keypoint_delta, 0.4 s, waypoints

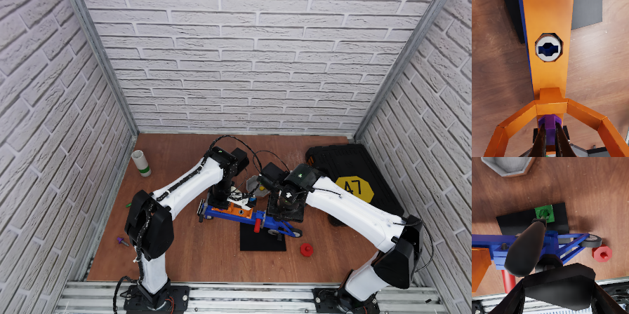R 164 711 331, 3 99 14, 98 0 -21, 62. L -38 748 383, -5 100 -3, -24 -4 -97, 8. Camera 891, 1 78 63, 100 -2 0

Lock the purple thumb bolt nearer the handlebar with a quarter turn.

R498501495542498500462498518 L500498497498501512496500496
